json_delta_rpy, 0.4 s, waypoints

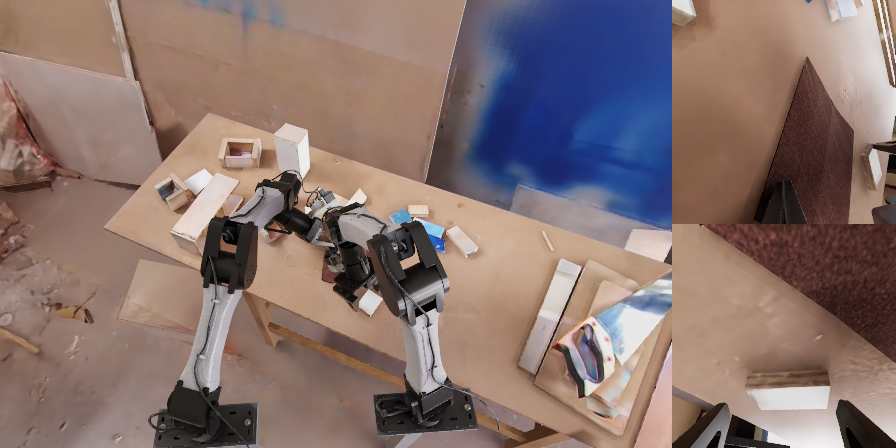R 263 -129 31, -28 -19 -94, 65 -76 -4, 75. L 436 -56 13, -25 -77 -58, -63 -33 71, 0. Camera -151 -45 959, 56 -2 -83, -6 -100 -1

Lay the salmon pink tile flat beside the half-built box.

{"right": {"position": {"x": 5.6, "y": -2.9, "z": 22.0}, "rotation": {"roll": 0.6, "pitch": -1.8, "yaw": -23.1}, "grip": 0.83}, "left": {"position": {"x": 1.8, "y": 7.8, "z": -26.0}, "rotation": {"roll": 5.9, "pitch": -1.3, "yaw": -0.1}}}
